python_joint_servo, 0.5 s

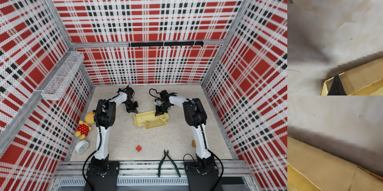R joints 22 133 97 -49 -32 7, 388 -56 15, -12 52 -85, 23 -81 -53, 0. L joints -17 130 100 -55 25 -29, 408 109 33, -6 -42 -91, 20 -89 40, 0. Camera -123 35 884, 64 1 -77, 0 -100 -2
right.servo_j([0.379, 2.321, 1.695, -0.858, -0.557, 0.130])
right.gripper.move(0.000)
left.servo_j([-0.303, 2.276, 1.741, -0.965, 0.432, -0.498])
left.gripper.move(0.000)

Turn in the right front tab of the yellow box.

right.servo_j([0.387, 2.331, 1.690, -0.867, -0.512, 0.136])
left.servo_j([-0.325, 2.179, 1.580, -0.881, 0.444, -0.525])
